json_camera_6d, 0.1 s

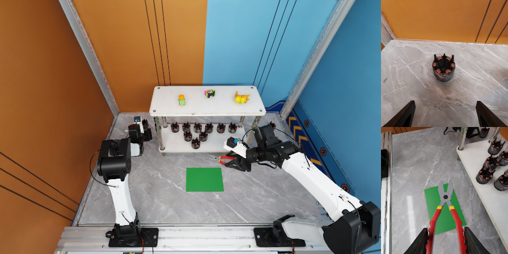R 161 142 747, -73 28 62, 26 -72 64, 46. L -291 21 1064, -9 -38 92, 100 -7 7, 79. Camera 874, 0 -66 -76
{"right": {"position": [0.161, 0.142, 0.747], "rotation": [-0.630, -0.630, -0.454, 0.262, -0.722, 0.640], "gripper": 0.046}, "left": {"position": [-0.291, 0.021, 1.064], "rotation": [-0.040, -0.921, -0.387, 0.995, -0.070, 0.065], "gripper": 0.079}}

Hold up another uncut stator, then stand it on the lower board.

{"right": {"position": [0.161, 0.142, 0.747], "rotation": [-0.629, -0.631, -0.454, 0.260, -0.722, 0.642], "gripper": 0.045}, "left": {"position": [-0.295, 0.018, 1.086], "rotation": [-0.044, -0.919, -0.392, 0.995, -0.077, 0.069], "gripper": 0.080}}
